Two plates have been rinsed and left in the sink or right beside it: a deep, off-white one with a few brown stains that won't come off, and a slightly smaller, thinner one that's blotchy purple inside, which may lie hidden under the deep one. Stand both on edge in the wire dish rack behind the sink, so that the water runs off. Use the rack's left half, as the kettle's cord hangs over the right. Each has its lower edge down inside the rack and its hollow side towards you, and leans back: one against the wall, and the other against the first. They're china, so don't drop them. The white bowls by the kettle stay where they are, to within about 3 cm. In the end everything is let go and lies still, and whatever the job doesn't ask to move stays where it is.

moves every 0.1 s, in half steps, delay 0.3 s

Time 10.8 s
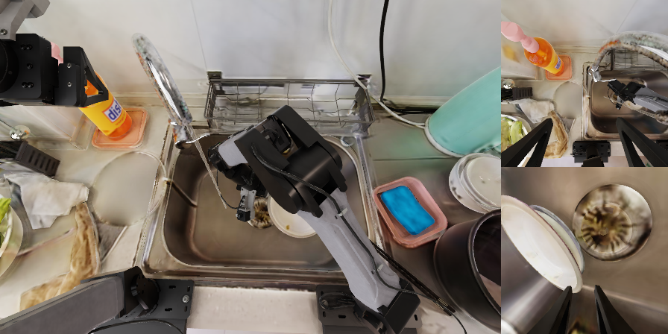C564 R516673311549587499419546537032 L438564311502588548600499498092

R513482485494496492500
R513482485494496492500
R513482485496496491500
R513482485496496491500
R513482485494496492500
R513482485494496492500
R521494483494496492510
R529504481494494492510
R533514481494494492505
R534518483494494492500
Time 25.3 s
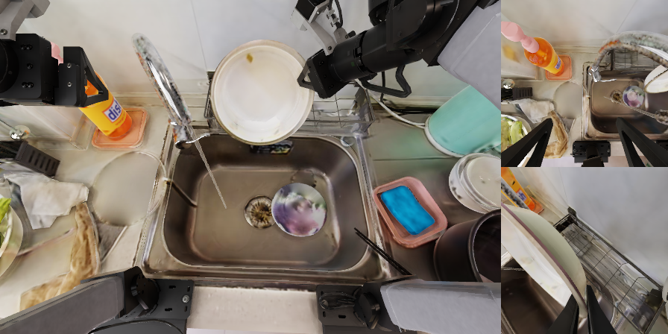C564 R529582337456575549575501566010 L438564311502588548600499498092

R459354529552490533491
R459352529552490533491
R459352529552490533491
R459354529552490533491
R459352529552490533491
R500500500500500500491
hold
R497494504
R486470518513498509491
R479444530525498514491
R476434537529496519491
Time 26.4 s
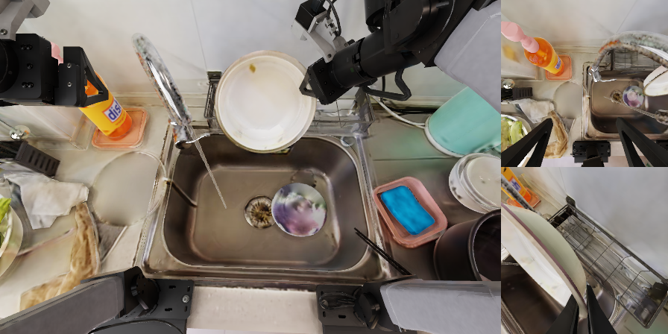C564 R531587334460581543576503565010 L438564311502588548600499498092

R474432537531496518491
R474432537529496519491
R472432538529496519491
R472432538529496519491
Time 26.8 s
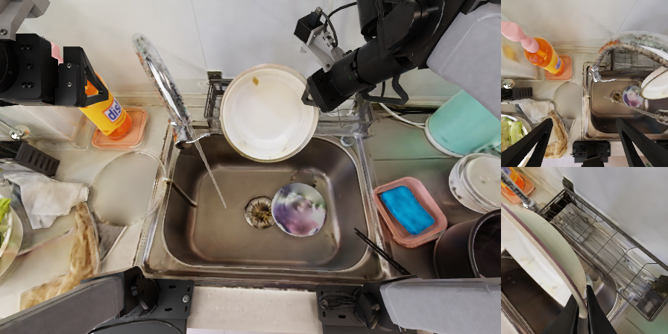C564 R532590332463584539577504564010 L438564311502588548600499498092

R472432538529496519491
R472432538531496518491
R462394554545498527491
R452358570558502536491
R452360570558502536491
R455362567557500534491
R458368556553498532491
R449328568563498538491
R448330566563498538491
R450332562562496536491
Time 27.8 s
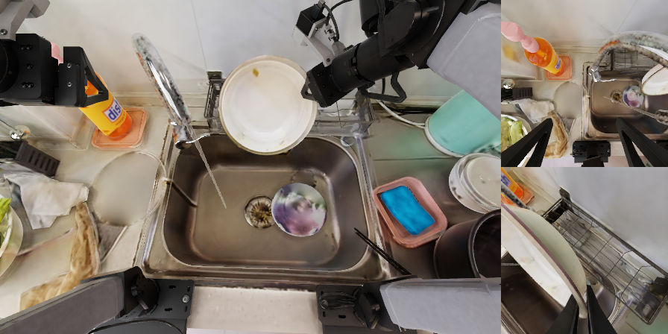C564 R532588335462582544579503562010 L438564311502588548600499498092

R451340555559494534491
R452344548555492531491
R453346545555492531491
R453346545555492531491
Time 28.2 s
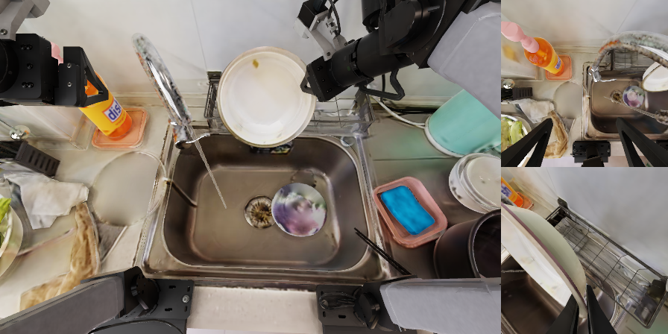C564 R531586338462579548580503560010 L438564311502588548600499498092

R453350545553492532491
R452350543553492530491
R452350543554490529491
R452350543554490529491
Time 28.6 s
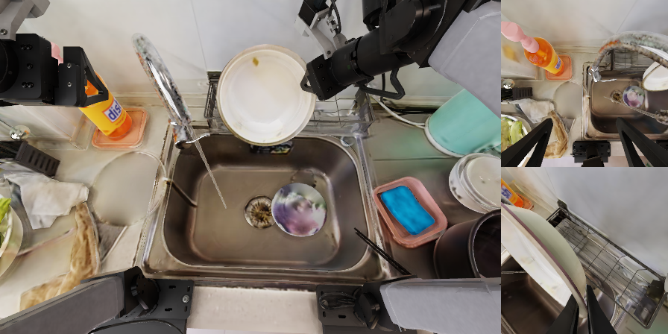C564 R531586338462579549580503559010 L438564311502588548600499498092

R452350543554490529491
R455350544554490529490
R455350544554490529491
R500500500500500500491
hold
R497494504
R484472517513498509491
R476446532525496514491
R474440537528496515491
R474440537528496515491
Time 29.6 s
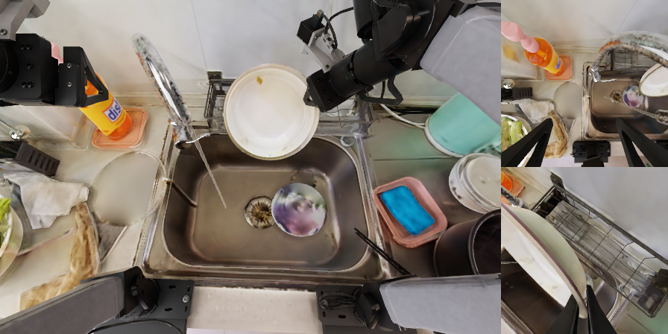C564 R534592333467586540581504558010 L438564311502588548600499498092

R474440537528496515491
R474440537528496515491
R474440537528496515491
R476440538528498515491
R476442538528498515491
R480444537527498514491
R483446533524500513491
R484448530523500511491
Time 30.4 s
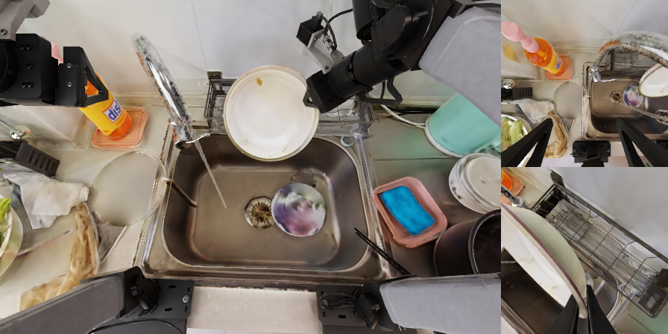C564 R533592334466585540581505559010 L438564311502588548600499498092

R485448529523500511491
R485448529523500511491
R485448529523500511491
R485448529523500511491
R485450529523500511490
R486452527521500510491
R490456521518500509491
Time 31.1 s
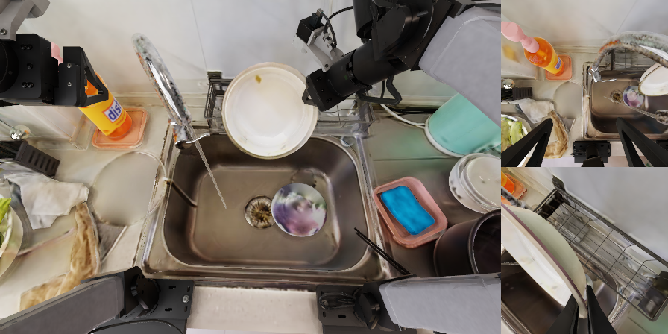C564 R533592335465584541581504559010 L438564311502588548600499498092

R493462517514500506491
R494464514514500506491
R494466514513500505491
R494466514513500505491
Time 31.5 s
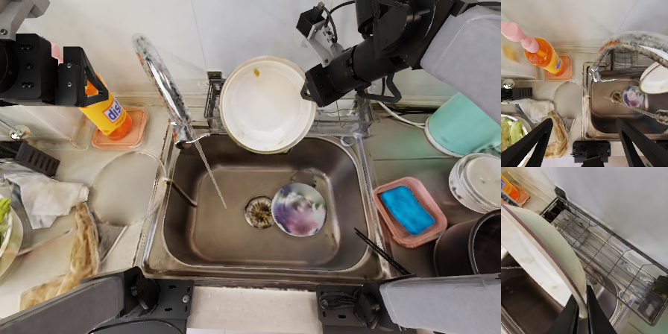C564 R532590336463582544581505559010 L438564311502588548600499498092

R495468513513500505490
R492452520521502510491
R488436526527504514491
R482418536537508520491
R478408546543510524490
R475406557546512526491
R472412565547512528491
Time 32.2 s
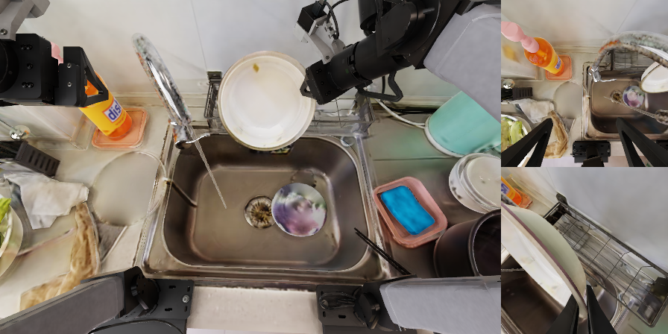C564 R531587337462580547581504558010 L438564311502588548600499498092

R469430578546512531491
R469442587546514531490
R472460598549516532491
R473476609552518533491
